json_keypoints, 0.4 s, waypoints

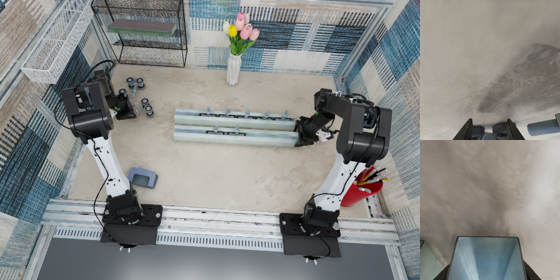R 340 -302 26, 0 26 -97, -100 0 1, 55. L 426 399 23, 28 -29 -92, 87 48 12, 31. Camera -191 41 877, 51 1 -86, 6 -100 2
{"right": {"points": [340.2, -333.0, 142.1, 377.3, -302.0, 26.0, 302.1, -301.7, 26.4]}, "left": {"points": [392.5, 433.2, 132.6, 448.6, 411.4, 25.7, 404.1, 386.6, 19.7]}}

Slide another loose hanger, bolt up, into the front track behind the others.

{"right": {"points": [339.1, -332.0, 137.5, 370.1, -302.7, 20.7, 304.8, -302.1, 21.8]}, "left": {"points": [392.6, 432.9, 133.3, 435.2, 403.1, 24.7, 417.9, 393.4, 22.4]}}
